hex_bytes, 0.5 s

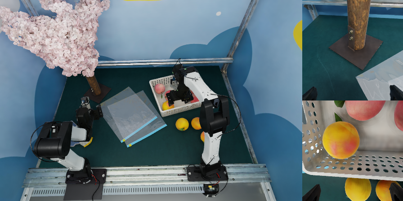R 135 837 552, -11 99 -1, 95 11 28, 90. L -371 890 562, -14 38 91, 99 1 15, 91. Camera 966, -1 83 56, 100 2 0

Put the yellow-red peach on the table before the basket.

97272587E7EC7C07ED006800800800800800800000
